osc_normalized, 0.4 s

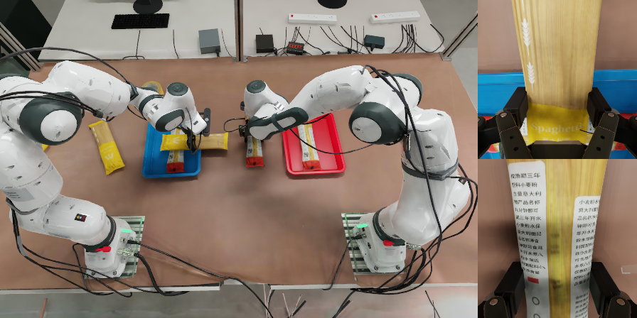R 439 -59 13, 0 -1 -100, -1 -100 1, 63. L 414 218 49, 0 1 -100, -100 1 0, 68. Camera -184 5 1073, 44 1 -90, -2 -100 -2

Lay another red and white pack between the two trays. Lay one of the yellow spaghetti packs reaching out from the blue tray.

[-0.001, 0.004, -0.001, 0.004, -0.007, -0.004, -1.00, -0.001, -0.002, -0.007, 0.000, 0.000, 0.000, -1.00]
